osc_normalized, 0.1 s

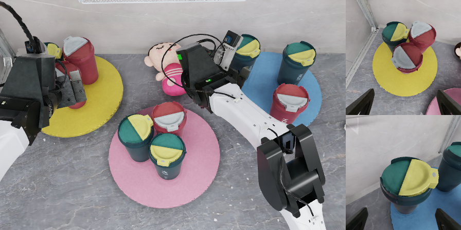R 585 -139 154, 75 -53 -39, -58 -81 -2, 93. L 445 289 236, 72 19 -67, 27 -96 1, 93. Camera -4 -6 866, 51 3 -86, 1 -100 -2

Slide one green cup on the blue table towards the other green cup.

[0.004, 0.006, -0.014, 0.000, 0.000, 0.000, -0.99, 0.000, 0.000, 0.000, 0.000, 0.000, 0.000, -1.00]
